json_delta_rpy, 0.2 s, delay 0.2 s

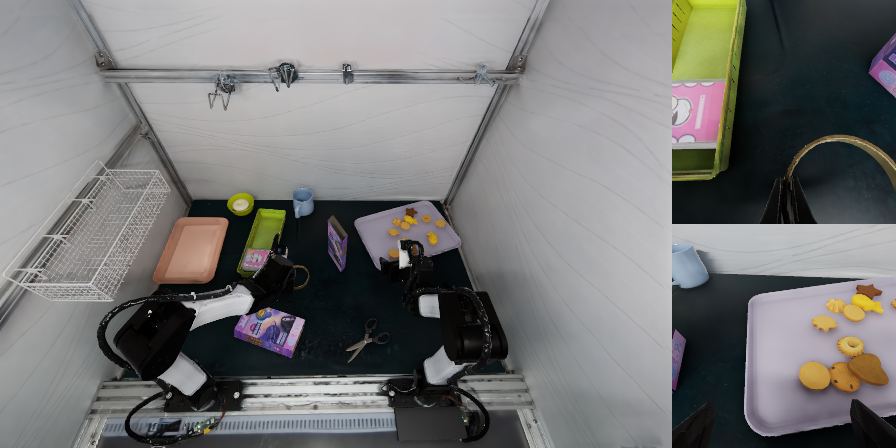R 396 -269 92, 88 21 -42, 20 -98 -7, 94. L 346 113 79, 71 -9 -70, -13 -99 0, 6. Camera -125 -41 927, 63 -2 -78, -2 -100 1

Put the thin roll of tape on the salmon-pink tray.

{"left": {"position": {"x": 5.2, "y": 14.2, "z": 5.4}, "rotation": {"roll": -0.2, "pitch": -0.4, "yaw": 2.8}, "grip": 0.01}}
